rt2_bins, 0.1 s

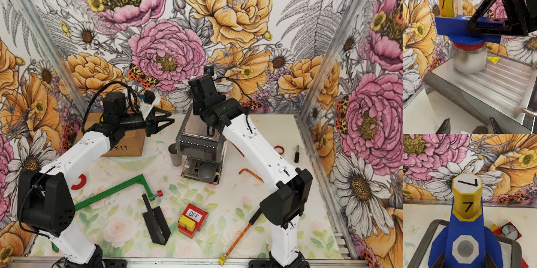R 465 -68 357, 86 0 -51, 1 -100 0, 32. L 426 72 307, 34 -92 -21, -94 -35 1, 37. Camera -124 -52 883, 64 1 -77, 1 -100 -1

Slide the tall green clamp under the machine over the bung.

0 128 128 128 128 128 128 255 128 128 128 128 128 128 156
